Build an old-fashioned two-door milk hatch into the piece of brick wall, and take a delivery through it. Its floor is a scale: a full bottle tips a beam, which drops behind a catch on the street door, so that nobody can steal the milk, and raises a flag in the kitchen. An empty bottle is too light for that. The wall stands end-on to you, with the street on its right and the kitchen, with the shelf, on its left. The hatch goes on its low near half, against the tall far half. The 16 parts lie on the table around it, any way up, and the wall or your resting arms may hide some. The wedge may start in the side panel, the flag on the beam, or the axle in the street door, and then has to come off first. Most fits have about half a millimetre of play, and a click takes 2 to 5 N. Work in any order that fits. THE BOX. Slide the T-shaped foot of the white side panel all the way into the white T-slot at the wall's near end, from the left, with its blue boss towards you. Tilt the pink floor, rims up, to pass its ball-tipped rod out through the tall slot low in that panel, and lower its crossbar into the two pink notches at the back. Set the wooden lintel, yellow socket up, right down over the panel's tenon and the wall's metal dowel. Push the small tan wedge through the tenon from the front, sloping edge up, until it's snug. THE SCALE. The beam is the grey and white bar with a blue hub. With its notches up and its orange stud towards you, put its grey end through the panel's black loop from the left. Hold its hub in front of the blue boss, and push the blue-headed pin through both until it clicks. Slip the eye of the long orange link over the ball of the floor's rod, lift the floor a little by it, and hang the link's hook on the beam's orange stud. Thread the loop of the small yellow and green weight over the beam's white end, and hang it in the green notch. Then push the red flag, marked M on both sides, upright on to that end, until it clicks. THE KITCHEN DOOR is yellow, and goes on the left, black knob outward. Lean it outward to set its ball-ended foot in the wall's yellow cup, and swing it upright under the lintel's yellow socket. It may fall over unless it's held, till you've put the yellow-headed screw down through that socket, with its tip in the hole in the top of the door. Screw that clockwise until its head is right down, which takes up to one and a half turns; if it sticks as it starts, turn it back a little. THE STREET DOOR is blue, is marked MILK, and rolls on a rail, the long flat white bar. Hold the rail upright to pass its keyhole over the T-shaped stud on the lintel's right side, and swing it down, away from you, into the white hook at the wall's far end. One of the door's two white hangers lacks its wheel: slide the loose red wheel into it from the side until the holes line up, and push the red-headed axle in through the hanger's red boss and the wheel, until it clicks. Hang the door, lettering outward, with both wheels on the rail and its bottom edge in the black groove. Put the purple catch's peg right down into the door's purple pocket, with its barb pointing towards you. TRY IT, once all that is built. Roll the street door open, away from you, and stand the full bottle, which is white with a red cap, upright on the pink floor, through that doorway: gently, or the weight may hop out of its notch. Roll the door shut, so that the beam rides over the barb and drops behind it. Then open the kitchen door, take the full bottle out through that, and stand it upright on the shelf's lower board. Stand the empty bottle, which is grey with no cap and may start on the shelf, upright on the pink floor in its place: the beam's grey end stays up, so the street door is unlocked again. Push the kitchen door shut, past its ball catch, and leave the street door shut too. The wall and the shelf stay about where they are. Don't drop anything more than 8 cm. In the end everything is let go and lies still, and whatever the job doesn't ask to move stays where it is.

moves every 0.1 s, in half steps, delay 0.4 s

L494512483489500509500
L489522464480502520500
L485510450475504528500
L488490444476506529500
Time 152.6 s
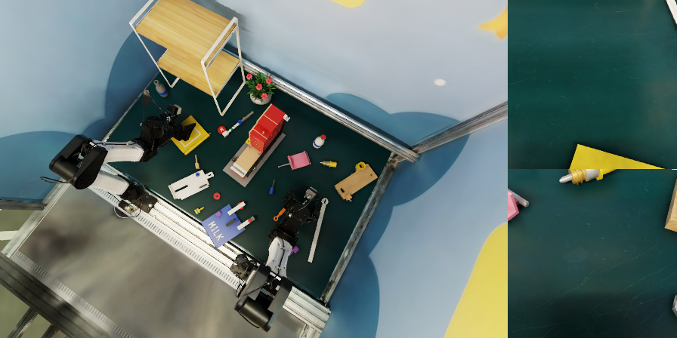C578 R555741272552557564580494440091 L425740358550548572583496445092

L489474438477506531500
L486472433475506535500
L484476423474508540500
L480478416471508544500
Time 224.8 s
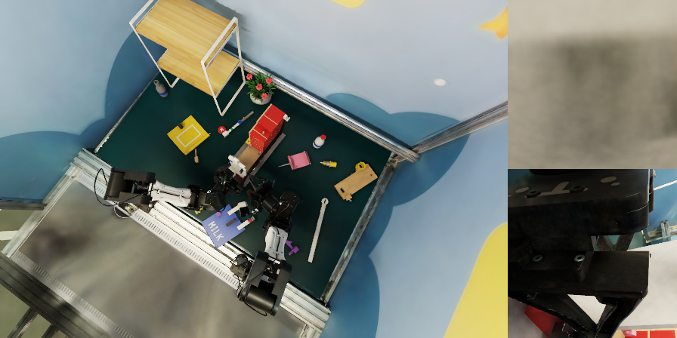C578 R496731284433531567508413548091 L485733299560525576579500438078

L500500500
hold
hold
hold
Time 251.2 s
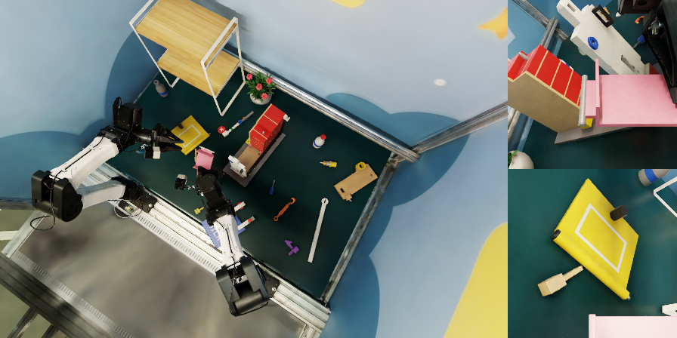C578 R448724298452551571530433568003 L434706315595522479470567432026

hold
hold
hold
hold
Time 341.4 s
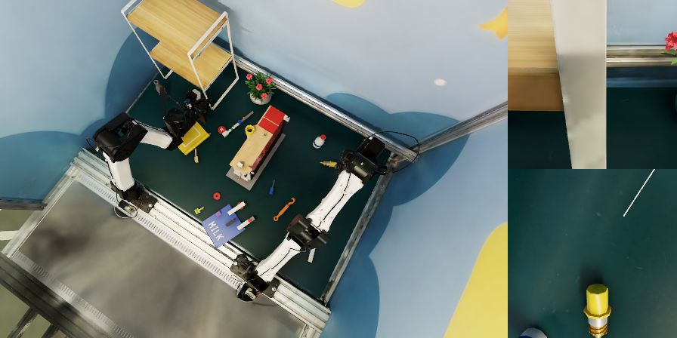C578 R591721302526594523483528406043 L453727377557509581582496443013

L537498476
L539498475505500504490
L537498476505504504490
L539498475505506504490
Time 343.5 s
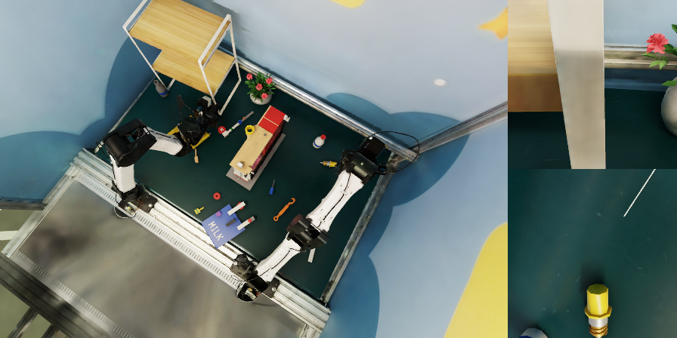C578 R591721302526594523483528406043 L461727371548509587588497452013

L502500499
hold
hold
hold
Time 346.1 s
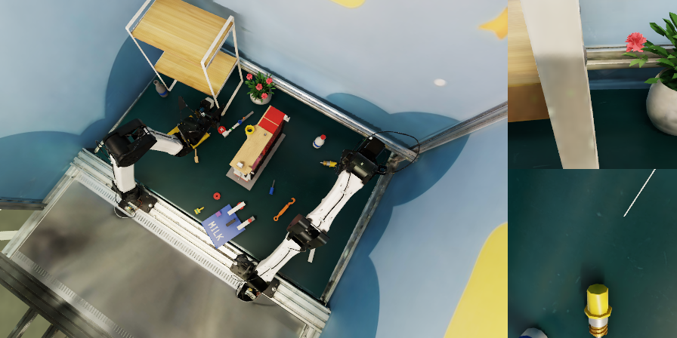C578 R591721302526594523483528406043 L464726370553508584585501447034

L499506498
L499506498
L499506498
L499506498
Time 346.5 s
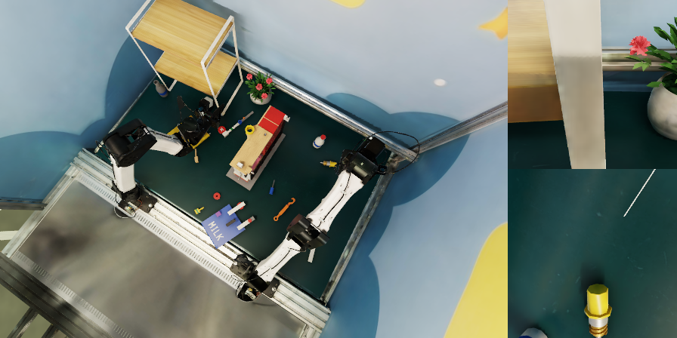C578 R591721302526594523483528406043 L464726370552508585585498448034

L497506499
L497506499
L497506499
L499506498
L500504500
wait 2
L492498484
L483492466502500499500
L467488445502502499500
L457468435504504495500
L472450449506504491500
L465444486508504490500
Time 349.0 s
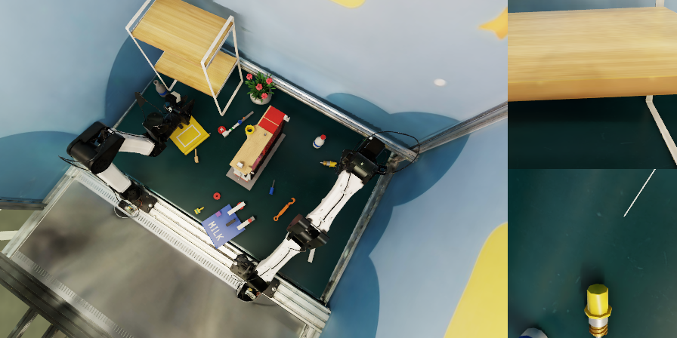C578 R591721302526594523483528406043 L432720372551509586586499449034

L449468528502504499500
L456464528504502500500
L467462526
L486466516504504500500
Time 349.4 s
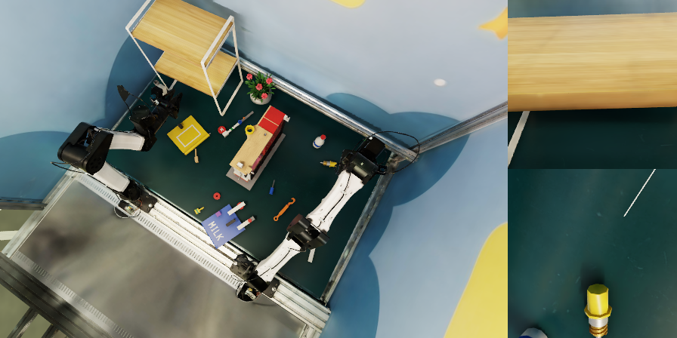C578 R591721302526594523483528406043 L420718378549510587587498451034

L490468514504502500500
L488468515
L483464518506500498500
L483464518506498498500
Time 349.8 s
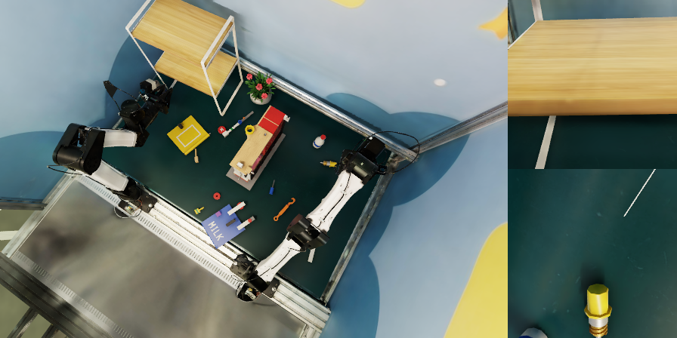C578 R591721302526594523483528406043 L411717383547510587588498452034

L488464515506500498500
L491466513506500498500
L490464514506500498500
L489464512508500497500
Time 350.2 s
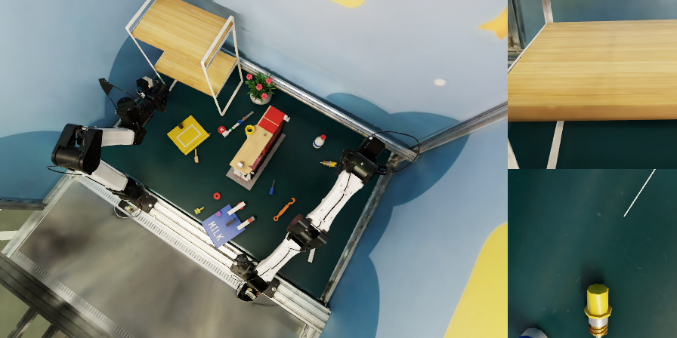C578 R591721302526594523483528406043 L408716384547510588588498453034

L492466510506500498500
L498468508506500498500
L503468508506500498500
L504468507506500498500
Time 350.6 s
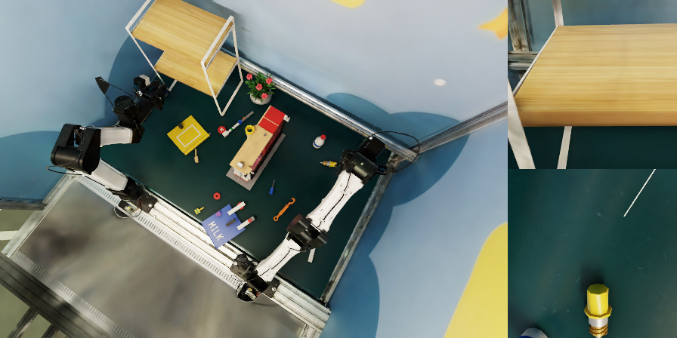C578 R591721302526594523483528406043 L405715386546510588589498454034

L504468507506502498500
L503470505506500498500
L503472505506500498500
L501484502
L501496502
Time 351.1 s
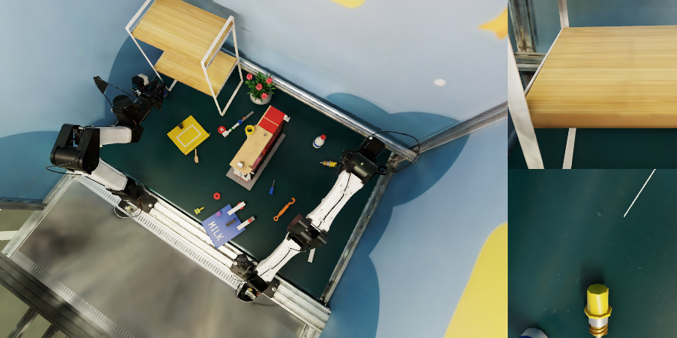C578 R591721302526594523483528406043 L404715386546510588589498454034

hold
hold
hold
hold
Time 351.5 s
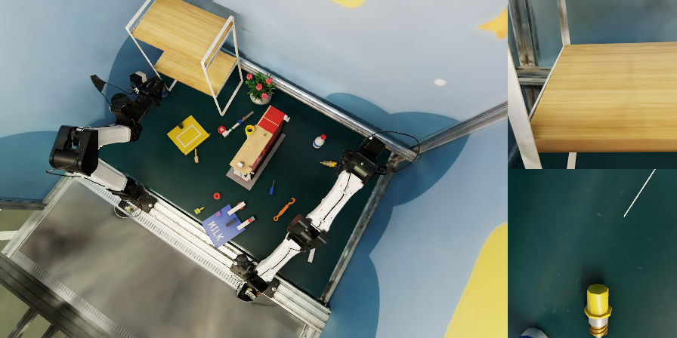C578 R591721302526594523483528406043 L404711387546506589589499454034

hold
L511504517
L519506530
L519510530
L521524529494502502500
L519530526491502501500
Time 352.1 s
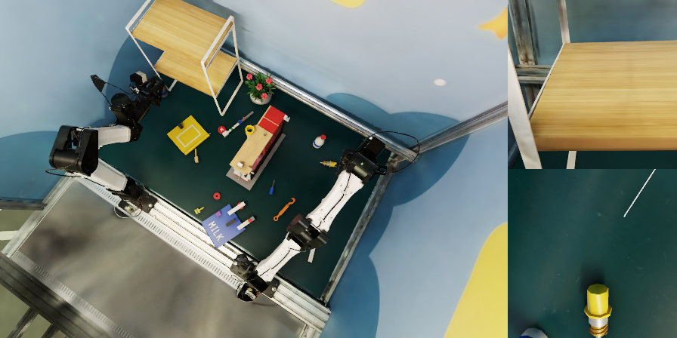C578 R591721302526594523483528406043 L404711387546507589589499454034

L516526521493500500500
L516528518493500500500
L514532515491500501500
L515530519494500502500
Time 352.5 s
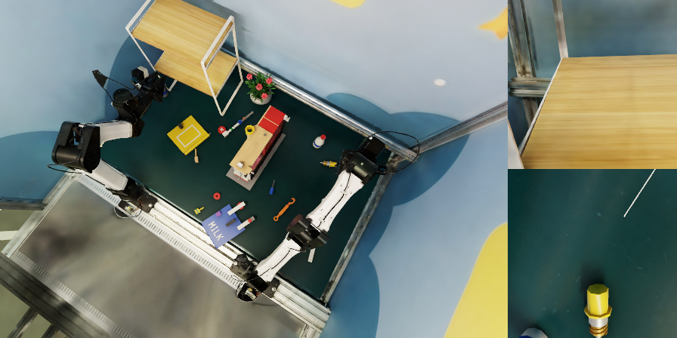C578 R591721302526594523483528406043 L407709391546504589589500454034

L513528520494500502500
L511532514491502501500
L512534511491502501500
L513534513491502501500
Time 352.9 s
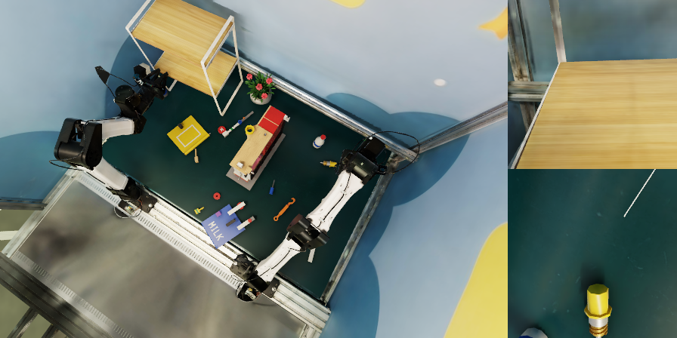C578 R591721302526594523483528406043 L408708395546504588589500454034

L513536513491500501500
L513536509491500501500
R500500500500500500514 L509540504489500502500
L508540502489502502500
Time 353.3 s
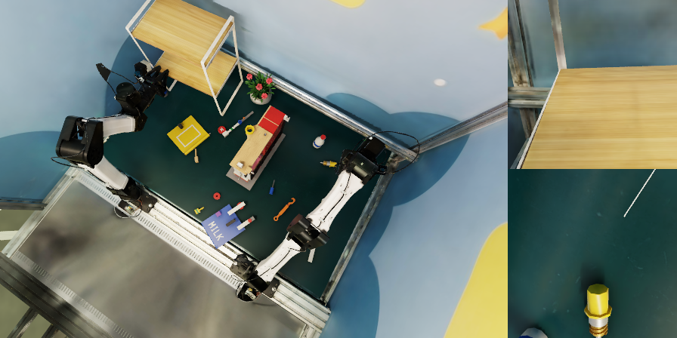C578 R591721302526594523483528406043 L409707397546503589589500454034

R500500500500500500494 L508540502489502502500
R500500500500500500486 L508540502489502502500
R500500500500500500492 L507540500489502502500
L506540498488502503500
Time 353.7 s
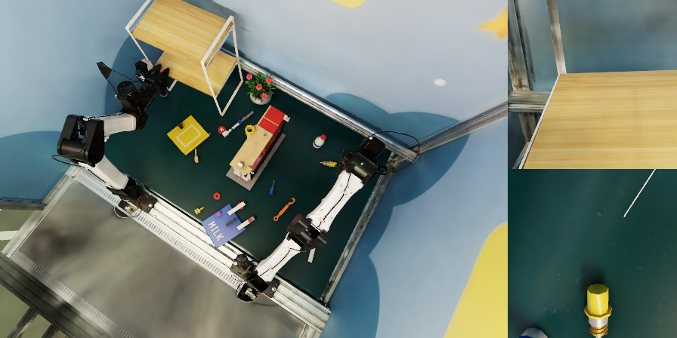C578 R591721302526594523483528406052 L410707398546502589589500454034

L505540497488500503500
L503540498488500503500
L503540498488500503500
L503540498488502503500
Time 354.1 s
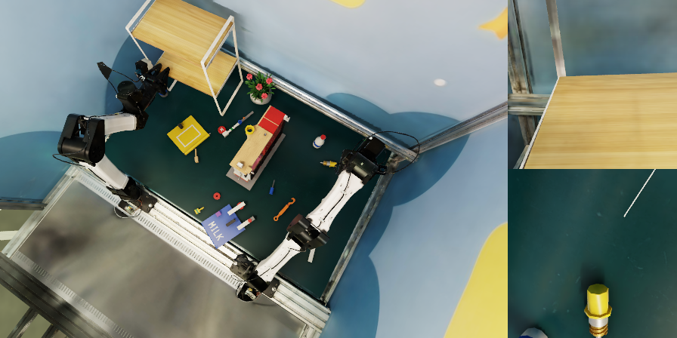C578 R591721302526594523483528406043 L410706399546501589589500454034

L503540498486502504500
L503540498486502504500
L501530490483502504500
L496522483482502505500
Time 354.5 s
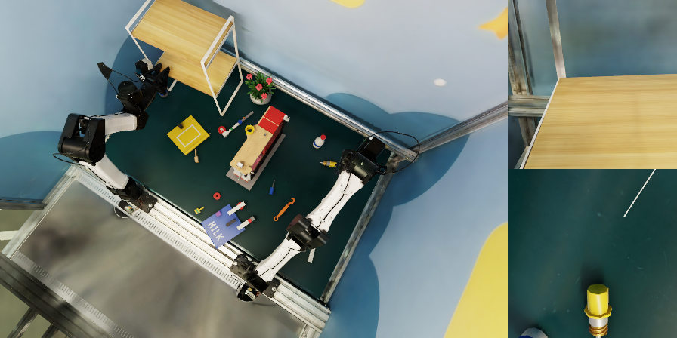C578 R591721302526594523483528406043 L410706399546501589589501454034

L486512471483500504500
L479498459488500503500
L467500445489500502500
L459496436492498503500
L449480457496494500500
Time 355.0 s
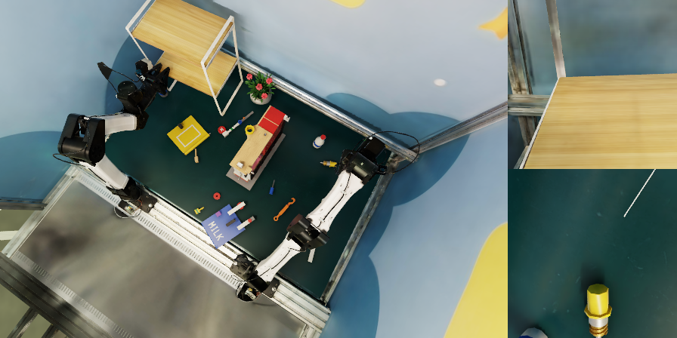C578 R591721302526594523483528406043 L410706399546501589589500454034

L442460483500490500500
L446432504511488498500
L460430504515490498500
L459410514521490499506
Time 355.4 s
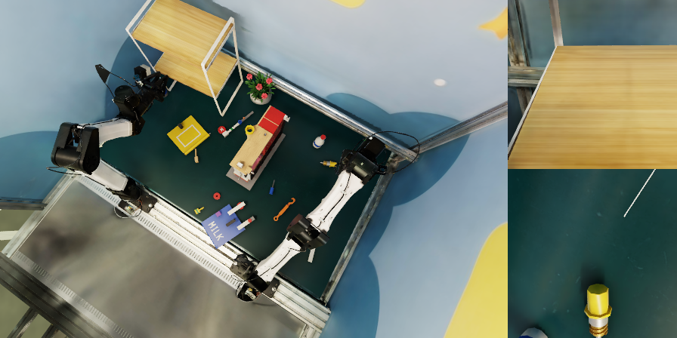C578 R591721302526594523483528406043 L408711391546513588589497454034

L450392522525486498506
L453390523527488497500
L465400513527490497500
L481420503522494498500
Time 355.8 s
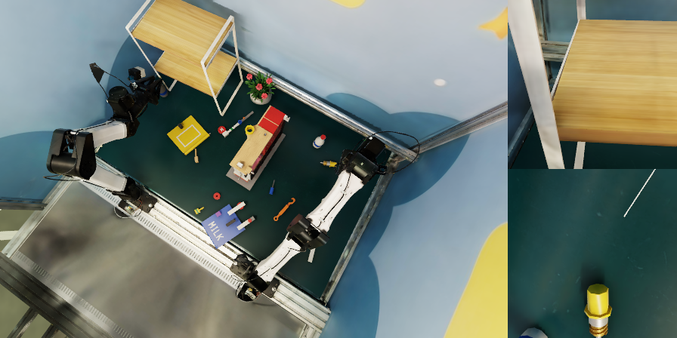C578 R591721302526594523483528406043 L401713389542520589591495458035

L486428500521496499500
L486426500522496498500
L486422500525498498500
L487428501522498498500
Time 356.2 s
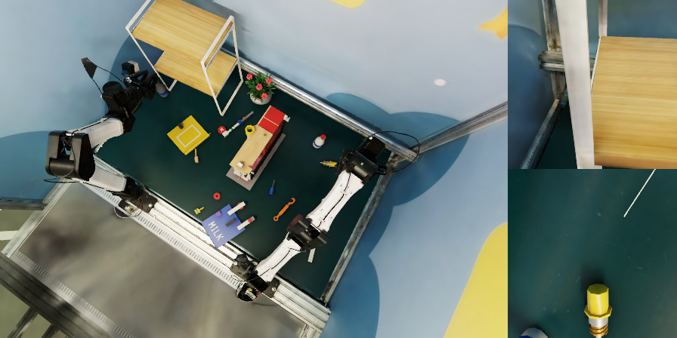C578 R591721302526594523483528406043 L397708392538518591592496462039

L490444504518498498500
L497470502512498500500
L500492500
hold
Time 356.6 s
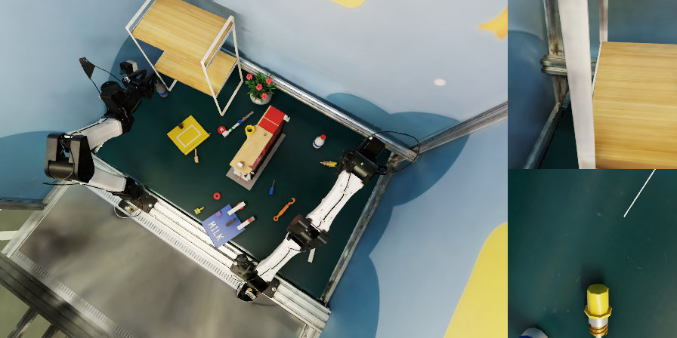C578 R591721302526594523483528406043 L396705392537515591593497463039

L502506499
L502508499
L502510499
L502510499
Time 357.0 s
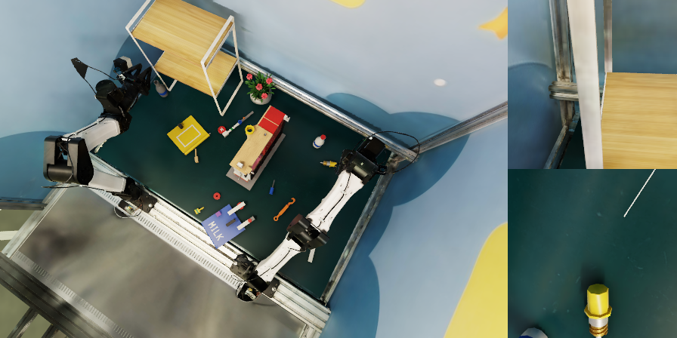C578 R591721302526594523483528406043 L395699393537509593593499463039

L502508499
L502508499
L499508498
L499508498
L499508498
L502508499
L502508499
L502508499
L499508498
L500506500
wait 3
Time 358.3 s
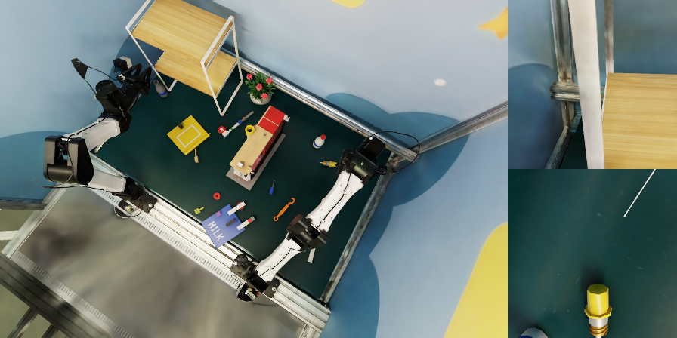C578 R591721302526594523483528406043 L395699393536508593593499464039

L507502515
L515504528
L513502527
L516496533
L515488531
L517488534
L514490526
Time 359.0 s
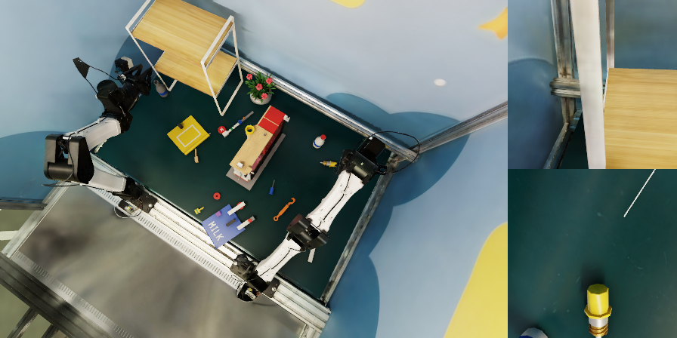C578 R591721302526594523483528406043 L395701394536510593593499464039

L512492523502502499495
L512490523503502498495
L513490525
L516492525
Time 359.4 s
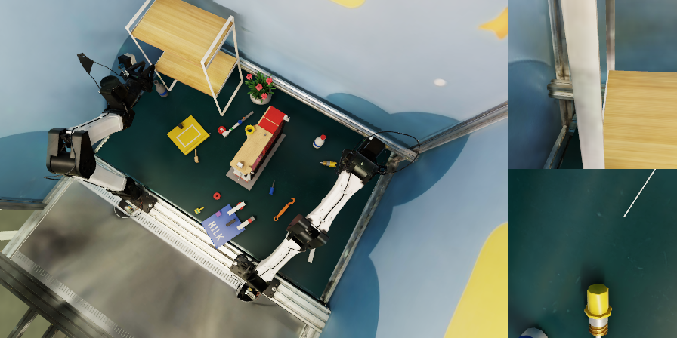C578 R591721302526594523483528406043 L397701398536510593593499464039

L516490525
L513486520
L510486515
L508488509
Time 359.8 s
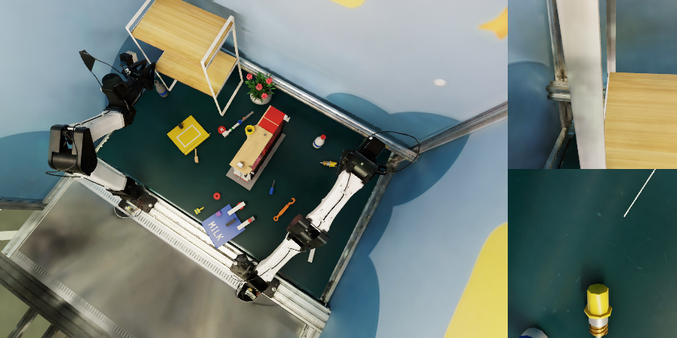C578 R591721302526594523483528406043 L398702400536511593593499464035

L508490509
L508490509
L505490508
L503494505
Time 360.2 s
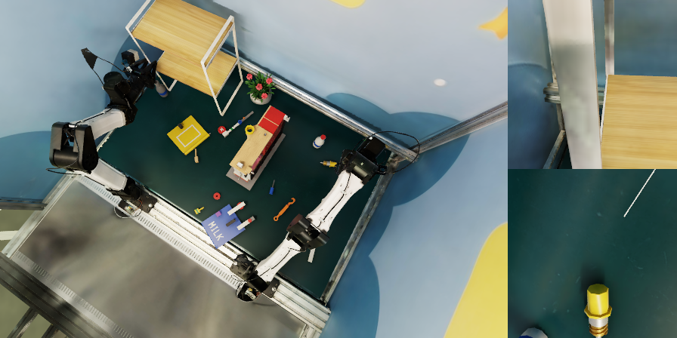C578 R591721302526594523483528406043 L399702402537510592593499463035

L502496503
hold
hold
L500496500
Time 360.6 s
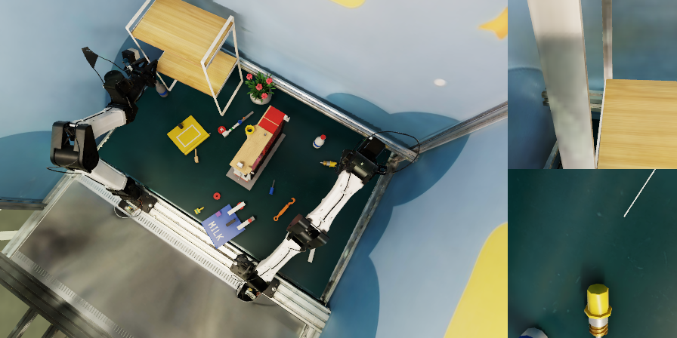C578 R591721302526594523483528406043 L400701402537509592593499463035

L500496500
L500496500
hold
hold
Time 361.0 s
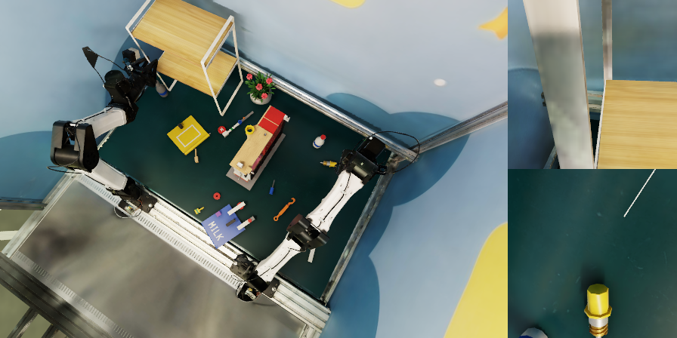C578 R591721302526594523483528406043 L400701403537509592593499463035

L496498500500500500482
L494498502500500500482
L494498502500500500473
L497498499500502500482
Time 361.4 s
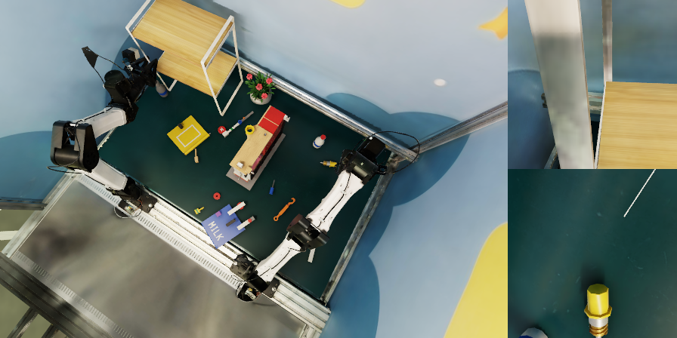C578 R591721302526594523483528406043 L400701403537509592593499463035

L502498499500504504487
L502498499503504508488
L502498499503504508488
L502498499504504510490
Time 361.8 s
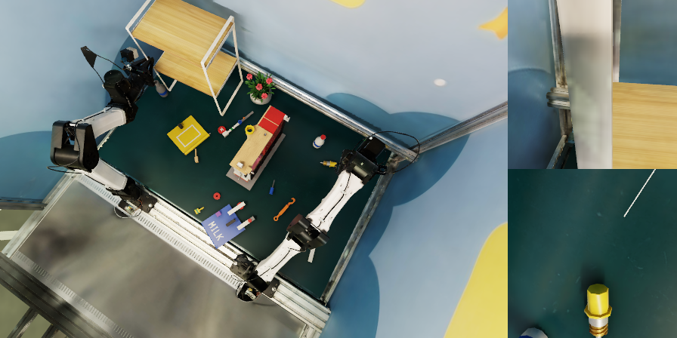C578 R591721302526594523483528406043 L399700403535509593594496465013

L502498499503504508490
L502498499503504508490
L503498498503504508490
L505498497503504508490
L505498497503504508490
L505498497503504508490
L503498498503504508490
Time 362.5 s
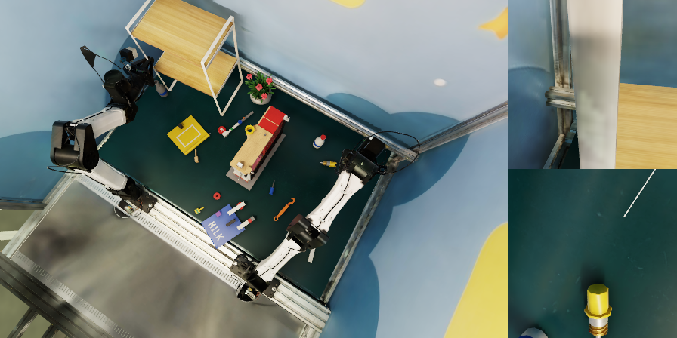C578 R591721302526594523483528406043 L399700403535509593594495465013

L503498498503504508490
L503498498503502508490
L503498498503502508490
L499498498503500505490
L499498498503500505490
hold
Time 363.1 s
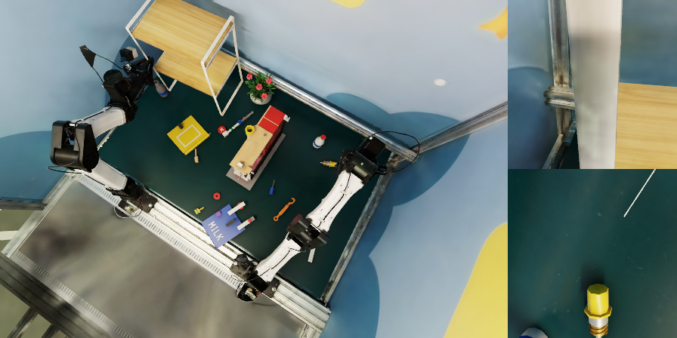C578 R591721302526594523483528406043 L399700403536509593593495464013

hold
L505500504502502503490
L511500510501506502490
L509500511501506502490
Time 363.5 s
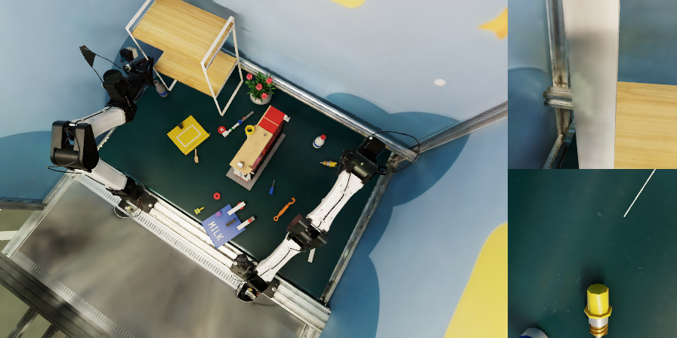C578 R591721302526594523483528406043 L399700403537509593593496463013

L511500514500508500490
L512500516500508500490
L514502515500508500490
L513502518500508500490
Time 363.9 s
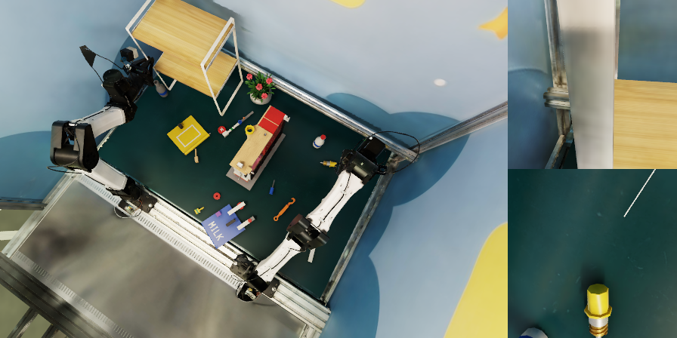C578 R591721302526594523483528406043 L399700404537509592593498463013

L513502518502508499490
L515502516501508497490
L514504510
L514502508
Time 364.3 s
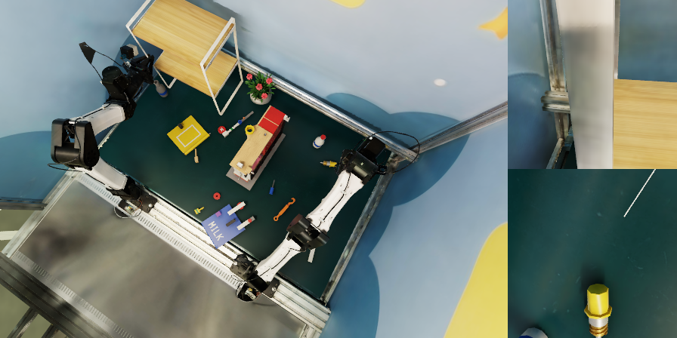C578 R591721302526594523483528406043 L399700406539510591592499461013

L515502505
L515502505
L514502503
L514502503
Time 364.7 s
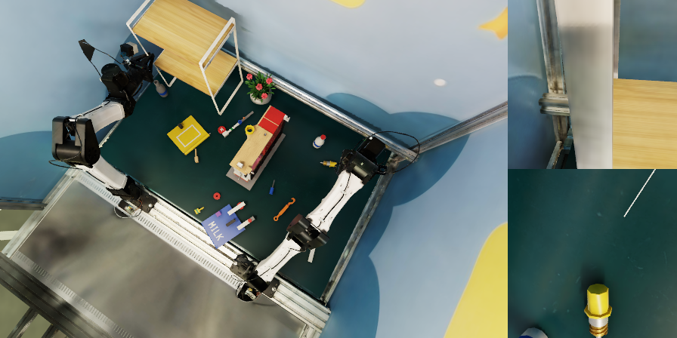C578 R591721302526594523483528406043 L399700407541510591591499459013

L514500503
L513500501
L512498500
L511498498
L511498498
L512498497502502499514
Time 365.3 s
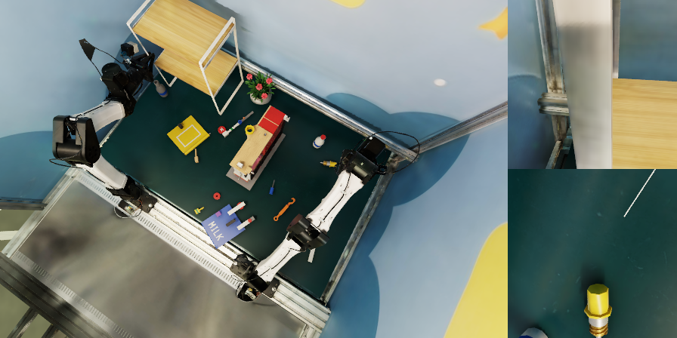C578 R591721302526594523483528406043 L399700408542510590591498458013

L517498496502502499507
L517498496500502496525
L508498497493500481517
L503498498488498474511
L491498501487496473500
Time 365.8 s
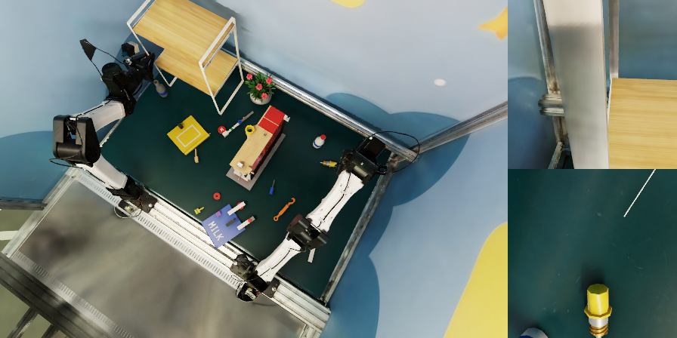C578 R591721302526594523483528406043 L400700408542510590590504457019

L491498501486496471500
L491498501486496471500
L493498500486496471500
L493498500486496471500
